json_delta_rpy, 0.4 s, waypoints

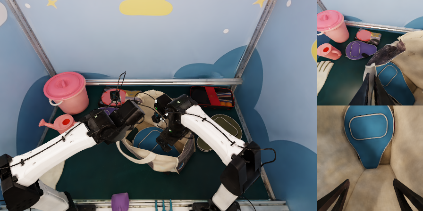R 237 -122 200, 2 3 -100, 70 -71 -1, 97. L 303 91 288, 75 11 -65, 15 -99 1, 12. Camera -120 -51 879, 63 -2 -77, -2 -100 1

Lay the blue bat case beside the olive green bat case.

{"right": {"position": {"x": 8.1, "y": 0.7, "z": -29.6}, "rotation": {"roll": -1.4, "pitch": 1.4, "yaw": 0.7}, "grip": 1.00}, "left": {"position": {"x": 2.1, "y": -11.2, "z": -6.7}, "rotation": {"roll": -4.1, "pitch": 1.5, "yaw": -0.6}, "grip": 0.09}}
